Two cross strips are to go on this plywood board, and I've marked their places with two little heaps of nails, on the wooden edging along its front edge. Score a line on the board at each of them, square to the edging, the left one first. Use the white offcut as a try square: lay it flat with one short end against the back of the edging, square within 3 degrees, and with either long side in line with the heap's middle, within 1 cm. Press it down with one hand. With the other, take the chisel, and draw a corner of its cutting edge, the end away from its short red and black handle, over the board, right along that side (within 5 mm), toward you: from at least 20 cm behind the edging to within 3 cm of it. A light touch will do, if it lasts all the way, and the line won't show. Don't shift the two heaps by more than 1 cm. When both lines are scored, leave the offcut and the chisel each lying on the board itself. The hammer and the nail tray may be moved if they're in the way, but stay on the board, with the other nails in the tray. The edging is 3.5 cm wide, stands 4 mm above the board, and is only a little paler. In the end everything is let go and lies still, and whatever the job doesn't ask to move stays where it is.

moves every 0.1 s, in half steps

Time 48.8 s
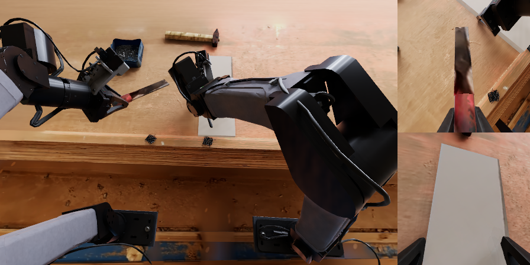C569 R509633340521570568596472499091 L451608316545582535565496424023

R530490484496496502500 L526494508506492504490
R529488486496496500500 L522492509506492504490
R521488488494496501500 L510492511508492503490
R519490489494496501500 L508492512509494505490
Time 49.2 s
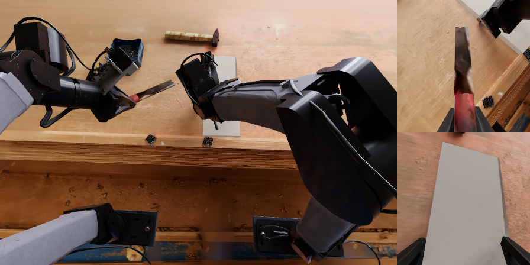C569 R512633339521570568596472499091 L455608316545583534566495425023

R521490488 L509492509509494505490
R523490487 L513492509509496505490
R524488486 L513492509509496505490
R523488487 L510492511509496505490
